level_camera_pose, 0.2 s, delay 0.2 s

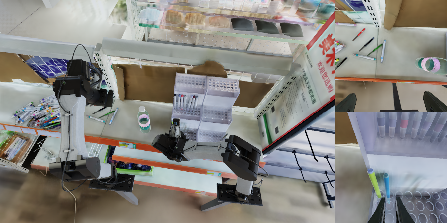R 66 831 418, 14 46 88, 99 -7 -12, 16. L -271 623 456, 4 89 45, 100 0 -9, 92. Camera 926, 2 84 54, 100 -2 0
R516708355514546588599493488016 L432656364504589545600500491092

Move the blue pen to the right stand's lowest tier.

R516707355513546588599494488015
